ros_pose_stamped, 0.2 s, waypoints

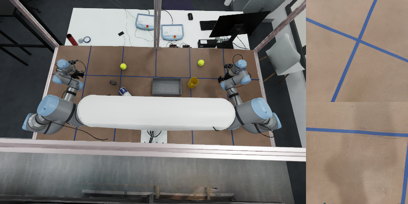R 471 -683 182, -8 5 -100, 8 -100 -6, 88. L 480 737 213, 9 1 -100, 36 -93 3, 37. Camera -176 5 1581, 29 1 -96, 2 -100 0
right_pose: {position: {x: 0.4712, y: -0.6829, z: 0.1817}, orientation: {x: -0.998, y: -0.039, z: 0.041, w: 0.027}}
right_gripper: {position: 0.0876}
left_pose: {position: {x: 0.4799, y: 0.7373, z: 0.2129}, orientation: {x: 0.982, y: 0.182, z: 0.046, w: 0.005}}
left_gripper: {position: 0.0370}

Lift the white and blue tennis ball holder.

right_pose: {position: {x: 0.4578, y: -0.5681, z: 0.1808}, orientation: {x: -0.997, y: -0.059, z: 0.040, w: 0.030}}
left_pose: {position: {x: 0.4391, y: 0.6693, z: 0.1829}, orientation: {x: 0.916, y: 0.400, z: 0.036, w: 0.003}}
left_gripper: {position: 0.0348}
